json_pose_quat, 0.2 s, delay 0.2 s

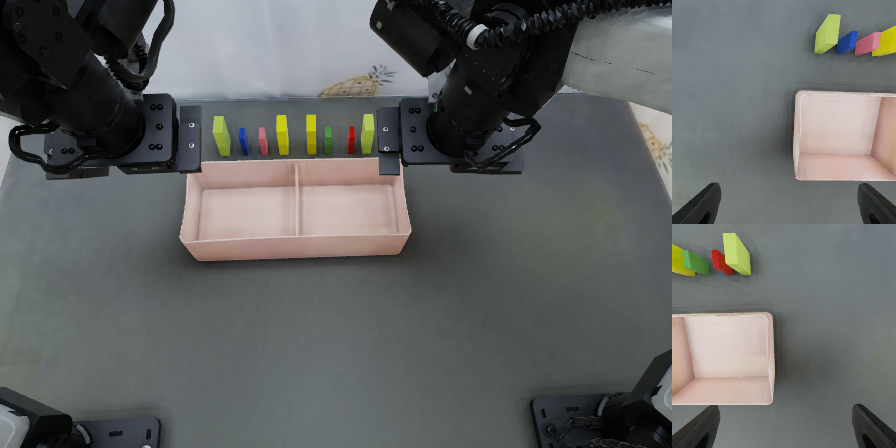R 273 -102 147, 21 -1 -98, -2 -100 0, 93. L 277 207 155, 22 0 -97, 2 -100 1, 94. Camera -2 33 571, 43 -5 -90, -5 -100 3
{"right": {"position": [0.273, -0.102, 0.147], "rotation": [0.004, 0.994, -0.011, 0.106], "gripper": 0.093}, "left": {"position": [0.277, 0.207, 0.155], "rotation": [0.002, 0.994, 0.011, 0.112], "gripper": 0.094}}

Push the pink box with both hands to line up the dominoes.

{"right": {"position": [0.268, -0.105, 0.161], "rotation": [0.000, 0.995, -0.003, 0.103], "gripper": 0.094}, "left": {"position": [0.272, 0.210, 0.162], "rotation": [-0.002, 0.994, 0.002, 0.107]}}
